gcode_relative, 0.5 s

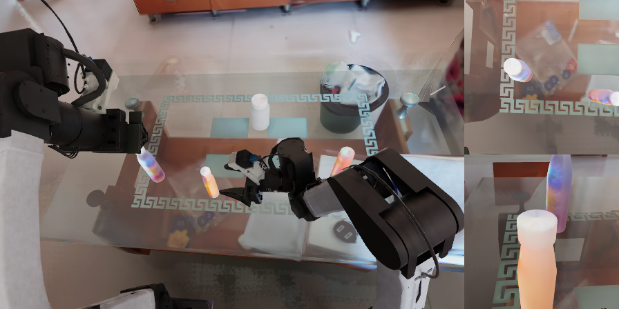R 304 104 87, 10 98 -20, 100 -10 2, 67. L 276 271 309, 48 0 -88, 0 -100 0, 92. Camera -2 -1 700, 52 13 -84, 8 -99 -11

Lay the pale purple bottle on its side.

T1 G91 G1 X1.9 Y19.5 Z-8.8 A-0.2 B0.1 C0.1 S67.5
